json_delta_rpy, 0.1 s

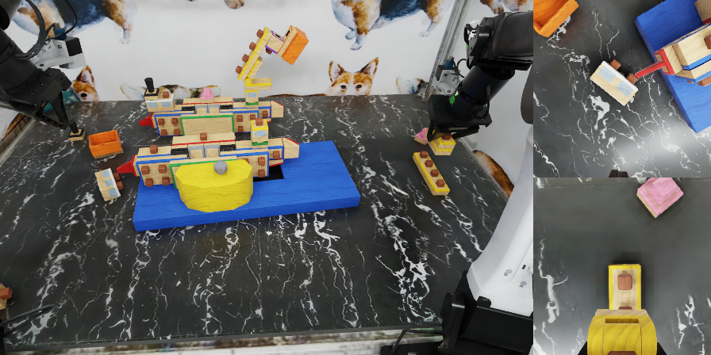R 407 -426 97, 36 1 -93, -4 -100 -3, 32. L 345 279 196, 27 -17 -95, -41 -91 5, 0. Camera -158 -35 505, 74 -4 -67, -6 -100 0

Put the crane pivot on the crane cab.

{"right": {"position": {"x": 5.0, "y": 13.1, "z": 5.4}, "rotation": {"roll": -0.1, "pitch": 0.1, "yaw": 0.4}, "grip": 0.00}}
